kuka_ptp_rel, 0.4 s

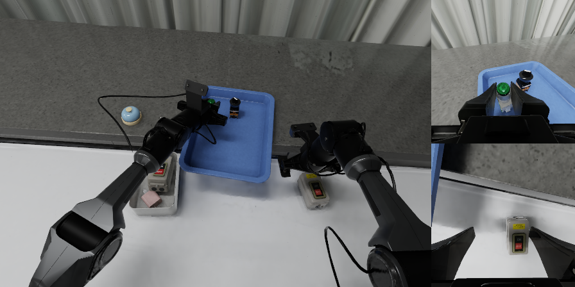R joints 6 118 -100 -2 63 -4, 457 -265 95, 22 0 -98, 12 -99 3, 99. L joints -25 143 -132 4 18 -9, 633 -14 166, 84 -38 -38, -41 -91 -1, 27. Camera 119 -33 689, 58 1 -82, 2 -100 0

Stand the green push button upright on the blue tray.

R: GRIP(99.8)
L: PTP_REL {A1 -0.32, A2 3.01, A3 -0.85, A4 0.72, A5 0.91, A6 -0.05}
L: GRIP(23.2)
